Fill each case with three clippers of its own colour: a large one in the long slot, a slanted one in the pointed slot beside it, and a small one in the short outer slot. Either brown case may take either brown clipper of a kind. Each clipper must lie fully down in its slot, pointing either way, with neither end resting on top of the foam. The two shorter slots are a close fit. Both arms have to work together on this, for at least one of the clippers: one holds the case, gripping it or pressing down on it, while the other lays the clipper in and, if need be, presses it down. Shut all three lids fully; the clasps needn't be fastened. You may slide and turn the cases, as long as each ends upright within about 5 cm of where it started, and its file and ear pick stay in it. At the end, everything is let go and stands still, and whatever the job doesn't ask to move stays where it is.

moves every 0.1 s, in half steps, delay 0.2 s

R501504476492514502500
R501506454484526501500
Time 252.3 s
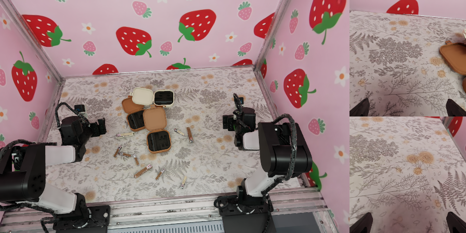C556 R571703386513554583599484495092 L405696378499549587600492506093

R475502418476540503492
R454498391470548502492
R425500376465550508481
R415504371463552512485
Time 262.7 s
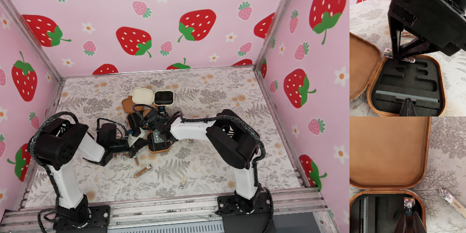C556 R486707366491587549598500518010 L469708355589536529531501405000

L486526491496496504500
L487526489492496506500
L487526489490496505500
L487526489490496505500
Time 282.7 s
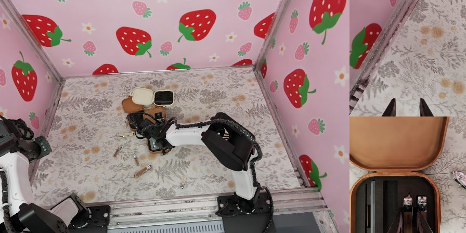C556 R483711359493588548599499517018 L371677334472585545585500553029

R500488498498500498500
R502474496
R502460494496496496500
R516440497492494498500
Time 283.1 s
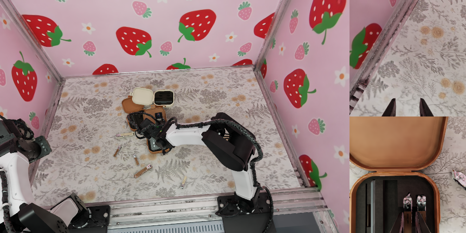C556 R483710359493588547599499517016 L371677334472585545585500553029

R532426500488490499500
R572438510480488501514
R603458524474488501514
R635500530470498494512
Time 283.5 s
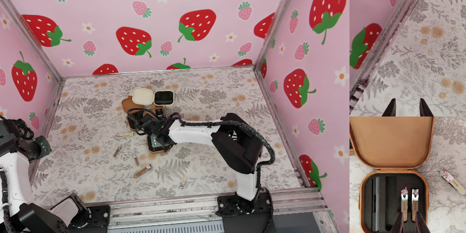C556 R485703358492588546598499518016 L371677334472585545585500553029

R649542520469504488505
R614570502471498488500
R575576492474492493500
R529556492484488499500
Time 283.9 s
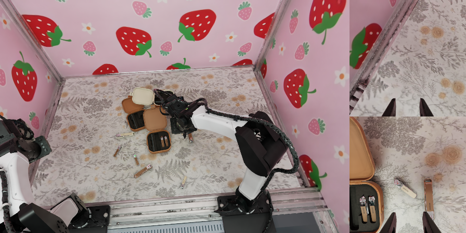C556 R508698367496592538599500511034 L371677334472585545585500553029

R498540494492488504500
R490530497494490504500
R490526497494492504500
R492522496492494502500
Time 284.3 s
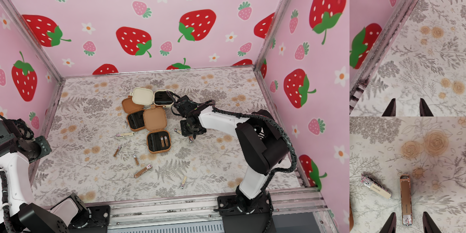C556 R516704366498594533599498512034 L371677334472585545585500553029

R494524494492494502500
R496524492490494499500
R496524492490494499500
R498522492492496500500
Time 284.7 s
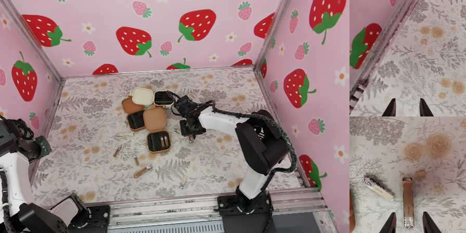C556 R515704367496594534599499513034 L371677334472585545585500553029

R498514494494498500500
R500506498
hold
hold
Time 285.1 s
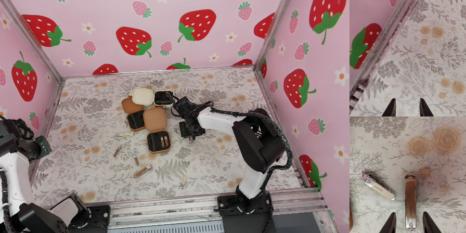C556 R515707365495595530599500516034 L371677334472585545585500553029

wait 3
R500508506
R497516510504502502500
R500524506502502500500
R504526500
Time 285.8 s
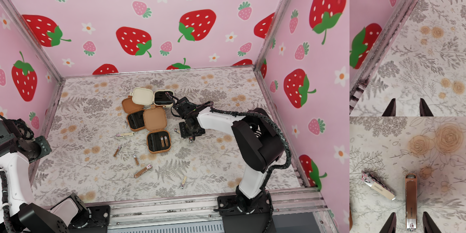C556 R514708365495595529599500516034 L371677334472585545585500553029

R504524500
R504520502
R502512504
R502508504
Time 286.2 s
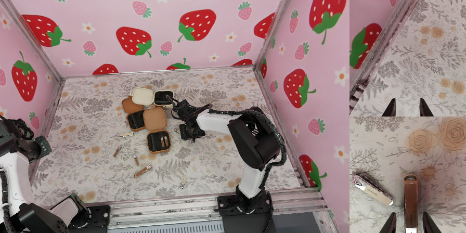C556 R515712365496596529599500516034 L371677334472585545585500553029

R502504504
R502504502
R502502502
R502502500
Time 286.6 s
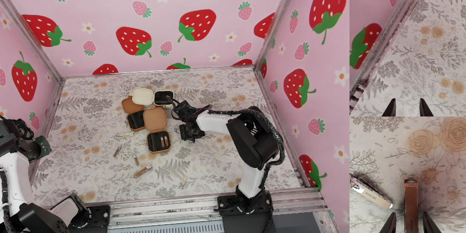C556 R515713366495595530599500516034 L371677334472585545585500553029

hold
R504502500
hold
hold
hold
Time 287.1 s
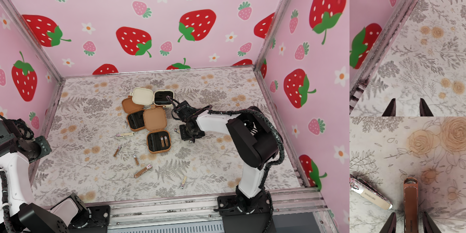C556 R515713366495595530599500516034 L371677334472585545585500553029

hold
R500500500498500498495
R500500500498500498495
R500498500500500498492
R500496502500500500492
R498494502500500500492
R498494502500500500492
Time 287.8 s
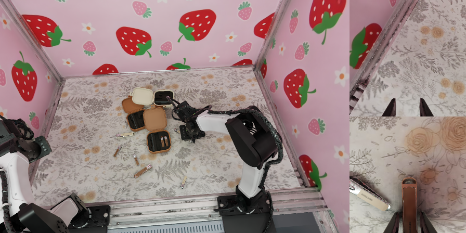C556 R515714366496595529599500515025 L371677334472585545585500553029

R500490500500500500492
R500488498498500500492
R502476494498500498493
R504466494496502498495
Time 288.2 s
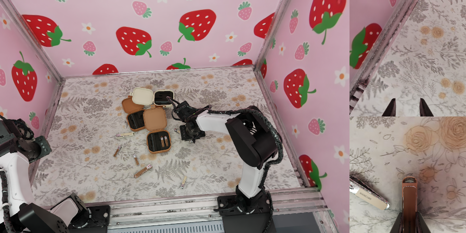C556 R515714365497596529599499515017 L371677334472585545585500553029

R486446497494504498495
R468430502492506500506
R424424500488508499500
R393436486482508499500
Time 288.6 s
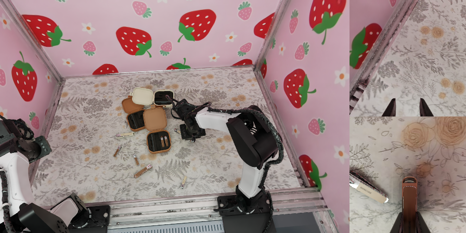C556 R515710365499597525599497515016 L371677334472585545585500553029

R366470452474504499500
R364496426470504498500
R389516400472500496500
R410522389476496495500
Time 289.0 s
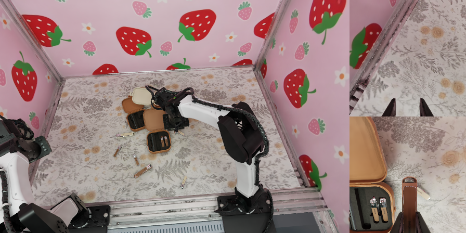C556 R495699367497597523599500515017 L371677334472585545585500553029

R449530401480498495500
R474534424484502497500
R490530457490506499500
R501532476492508500500
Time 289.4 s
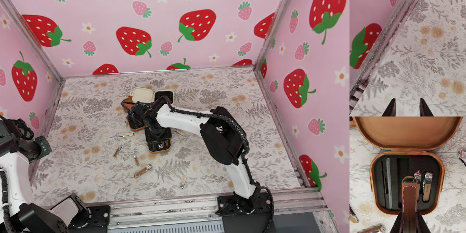C556 R481701353498599514598499520017 L371677334472585545585500553029

R503524486494506500500
R501518490496504500500
R499516490
R501514490
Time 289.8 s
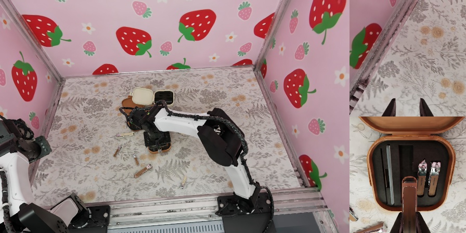C556 R480704349499599512598499518017 L371677334472585545585500553029

R503514490
R503514490
R503512490
R500508492
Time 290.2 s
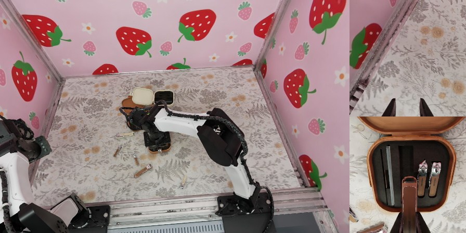C556 R480704349499599512598499518017 L371677334472585545585500553029

R498504496
hold
hold
hold
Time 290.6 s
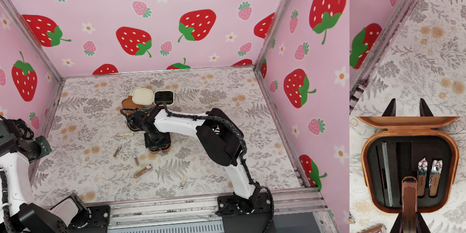C556 R480706348499599510599499517017 L371677334472585545585500553029

hold
R498510496500498502500
R496518494500494502500
R500520494
R498514498500496502500
R498508504
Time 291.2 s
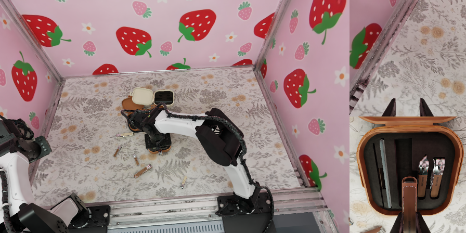C556 R480707348499600510599499517016 L371677334472585545585500553029

R498506508
R500504508
R500504508
R500502508
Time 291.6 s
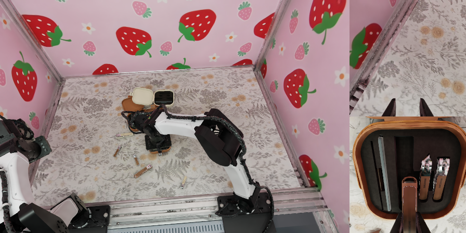C556 R480709347498600509599500517016 L371677334472585545585500553029

R500502508
R500502508
R500502506
R498502506
R498502504
R498502504
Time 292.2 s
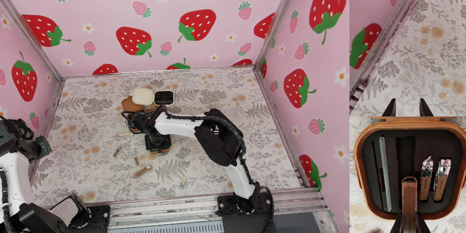C556 R480709347498600509598500518016 L371677334472585545585500553029

hold
hold
hold
hold
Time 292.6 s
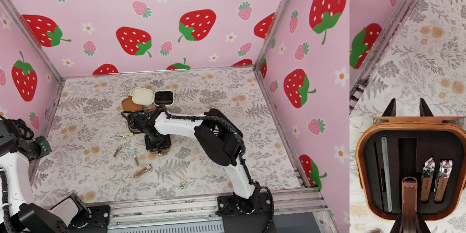C556 R480709347498600509598500519016 L371677334472585545585500553029

hold
R498502502
R496502502
R494502500
R494502498
R496502500
R498502502
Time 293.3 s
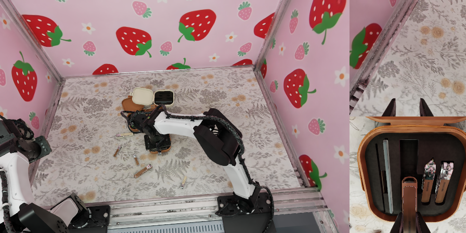C556 R479709348498600509598500519016 L371677334472585545585500553029

R498502506
R497502510
R497502512
R497504512
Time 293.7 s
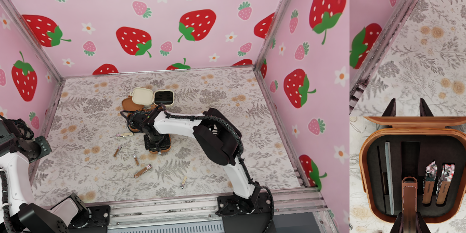C556 R479710348498600509598500519016 L371677334472585545585500553029

R499502512
R499502512
R499500514
R499500514
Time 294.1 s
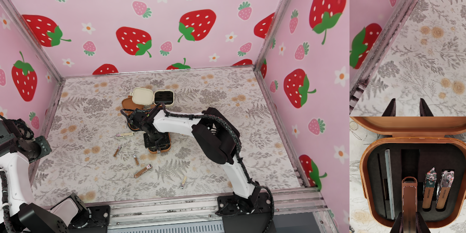C556 R478710350498600509598501519016 L371677334472585545585500553029

R499498514
R501498514
R501498514
R501496514
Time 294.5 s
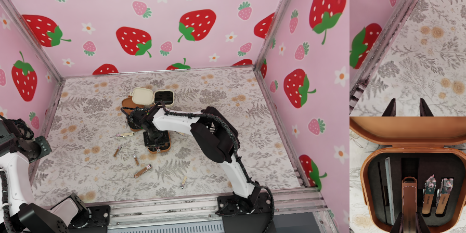C556 R478710352497600509598501518016 L371677334472585545585500553029

R501496516
R501496516
R501496518
R501494516
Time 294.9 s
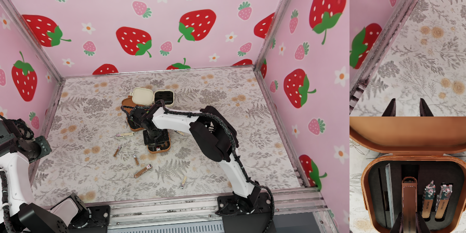C556 R477711354497600509598501519016 L371677334472585545585500553029

R503494516
R503494514
R505492510
R506492506
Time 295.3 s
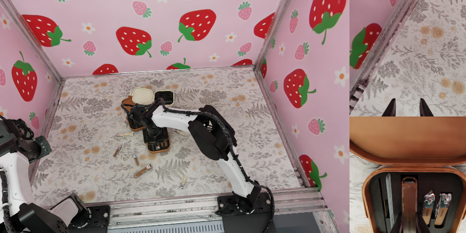C556 R477711356497600509598501519016 L371677334472585545585500553029

R506490502
R506490502
R506490502
R506490502
R506490502
R504490502
R502490500
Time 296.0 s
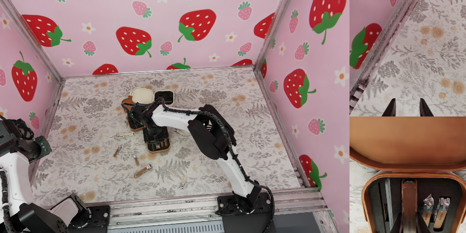C556 R477711357497600509598501519016 L371677334472585545585500553029

R500492500
R500492500
R500492500
R500494500
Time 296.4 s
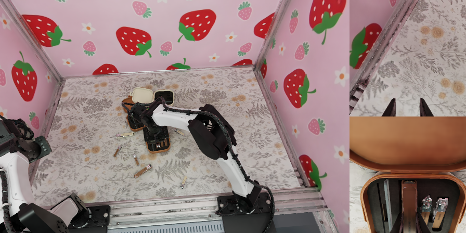C556 R477711358497600509598501519016 L371677334472585545585500553029

R500494500
R500494500
R500494500
R500494500
R500496500
R500496500
R500496500
R500496502
R500496500
R500496500500500500514 L509498513502500502500
R500496500500500500506 L517496525504498502500
R500494500 L557494561512516505500
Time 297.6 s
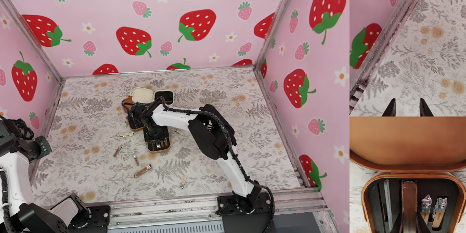C556 R477711358498600509598500519019 L371677334472585545585500553029

R498494498 L587494589520534507500
R498490498498500500500 L620496609530558510493
R500486496 L632498614536572508493
R500470498 L638498612542588506489
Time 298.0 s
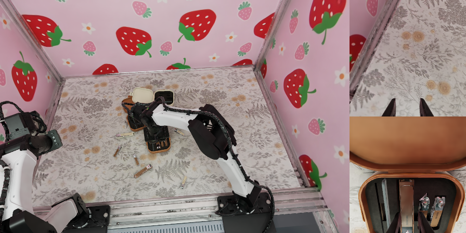C556 R478711358499600509598499519023 L383677344478582553592500539028

R504458496498500498500 L644494610548604507493
R510426507506498502500 L645500598550612503490
R515400517514498507500 L647500586550618499493
R551386527524496509500 L642504572548620493494
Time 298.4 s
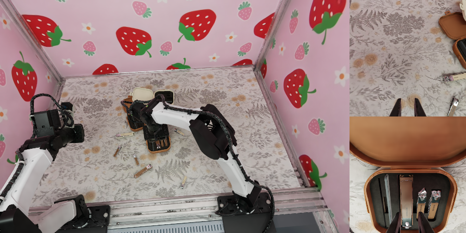C556 R478707358500600509598499519023 L404680358504573568600499496015

R580384537529494512500 L641504562547620487500
R618414543534494510504 L633506554545618480500
R634446546536494508500 L627498553545618476500
R635480550538492506505 L619492557544614470495
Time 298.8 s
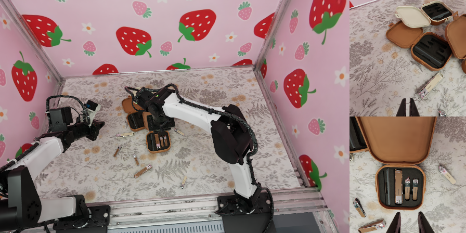C556 R483690360494598519598502520023 L420687368539564566587498451006

R629494553540490504500 L615498551538610466495
R640518544532498502500 L611520560526596469500
R650536532524506499500 L606540568514582473500
R638554532524504501500 L594546547505568474500
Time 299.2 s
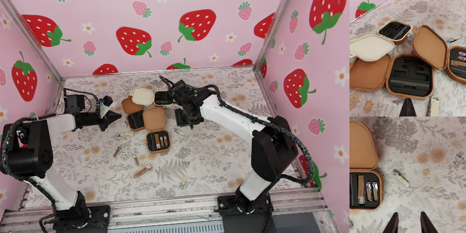C556 R509682365491593535598502519028 L436692380575550543549500413000

R620566537524498503500 L581546523499556476500
R570558538524490505500 L553530487495538480500
R532544540524486507500 L529518476493524484500
R498520538520484509500 L516502471493514486500
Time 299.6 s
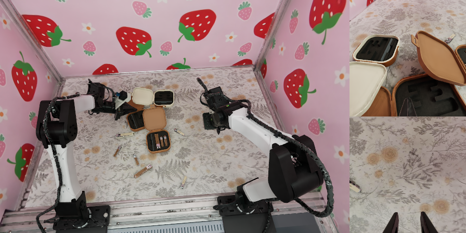C556 R540691368498590544600498509028 L451703396590541514513505401000

R482504531516486509500 L509496480495508488500
R481498523512490509500 L509494484495506488500
R485502515508492506500 L509496484493504490500
R487506511506494506500 L509496484493504490500
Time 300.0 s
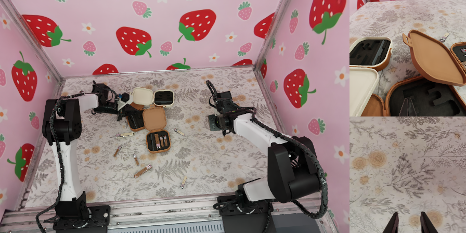C556 R544694371496587550599497513028 L453704394592539508507505400000

R488508507504494506500 L509498484493504490500
R490508505502496506500 L507498486492504492500
R494508502 L505502490492502494500
R498506502 L504502494496502496500
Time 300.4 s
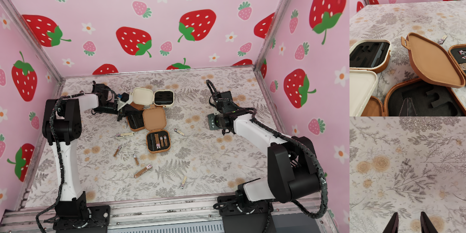C556 R543694372494585552599498515028 L454704394593537507506505400000

R500508498
R500508498
R500508498
R500506498
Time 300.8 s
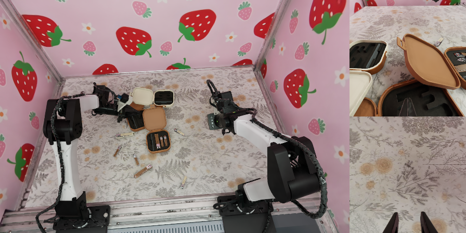C556 R542694373491584553599500516028 L454704392594534505505501400000

R500504498
hold
hold
hold
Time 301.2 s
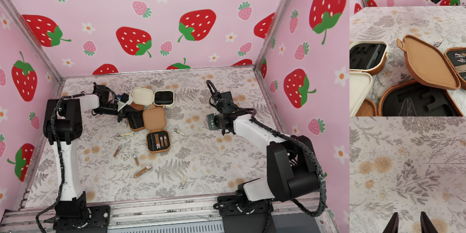C556 R542695373491585552599500516028 L455704393594534505505502400000

L506502506
L511504511502496502500
L526510509
L536516506498496502500
L538516498496498504500
L536512498496498504500
L524508495496496504500
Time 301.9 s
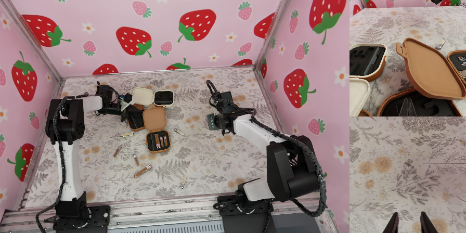C556 R542695373491585552599500516028 L459704393594533504504502400000

L514506493496496504500
L505492486496498500500
L503478484496502496500
L501460476498506494500
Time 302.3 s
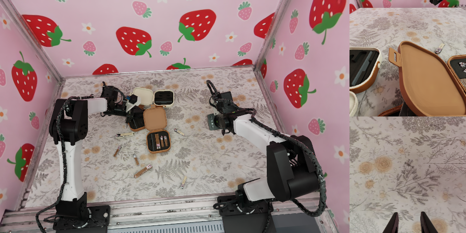C556 R542695373491585552599500516028 L464706391594533503503500400000

L502444468499512490500
L508422464505514490500
L514400467513514491500
L517394453514512497500
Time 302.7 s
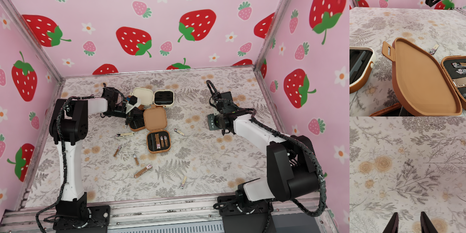C556 R542695373492585552599500516028 L464706389595532500501497400000

L519396439514508501500
L516422421511504511500
L513452415507498518500
L510486420506492530500
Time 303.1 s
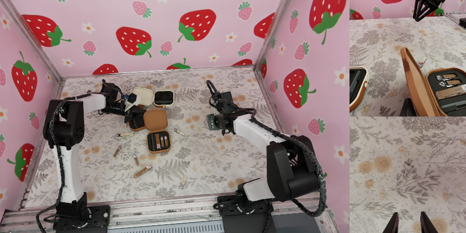C556 R542695373492585552599500516028 L467693382595530495494502400000

L508508428506488536500
L505530438508482542500
L503544448507474546500
L501560452505470546500
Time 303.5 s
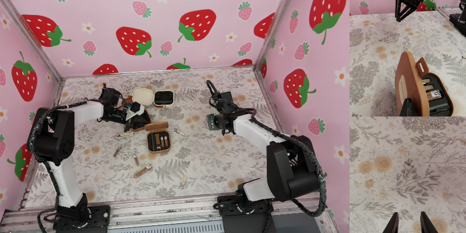C556 R542695373492585552599500516028 L470690366591541494493501400000

L500568456503468546500
L500562464502474538500
L502554468502480530500
L495538490505482522500
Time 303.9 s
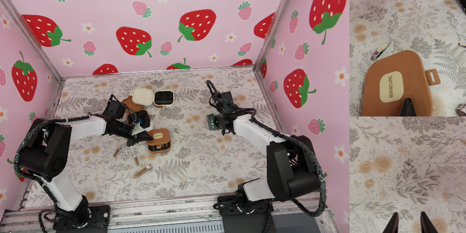C556 R542695373492585552599500516028 L473700352580560498499498400000

L490528503507482516500
L487512517509484511500
L485510517510486509500
L485510515508488508500
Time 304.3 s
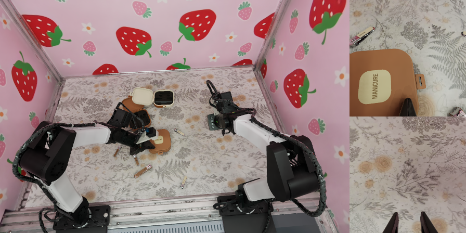C556 R542695373492585552599500516028 L474707347574567499503496400000

L485510511508490508500
L483510511508490508500
L483510509506490508500
L483510509506490508500
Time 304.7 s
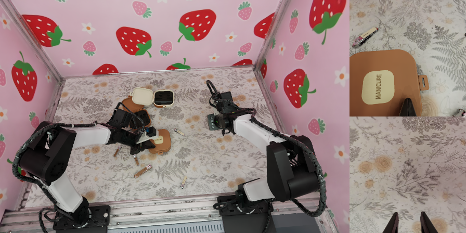C556 R542695373492585552599500516028 L474707348574567501504497400000

L483510509506490508500
L486510507503490510500
L488508505502492508500
L490508503502494508500
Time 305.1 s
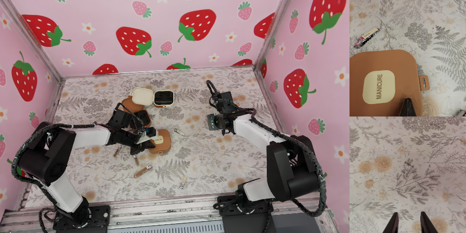C556 R542695373492585552599500516028 L474707348575567503505499400000

L492508502500496506500
L492508500
L494508498
L494508498
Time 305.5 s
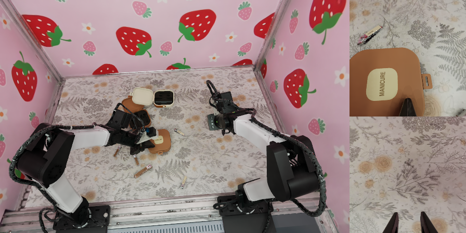C556 R542695373492585552599500516028 L473707349573568506507500400000

L494506498
L494506498
L496506498
L496506498
L496506500
L496504500
L496504500
L496504500
L496504500
L496504500
L498504500
L498504500
L496504500
L496504500
R485494519502494500500 L494498494498500502500
R470488536502488500500 L493492490496502504500
R438480575504476500500 L484472493494496504500
R408472603506464502500 L478450495494494504500
R387476620506454502495 L453426513496470504514
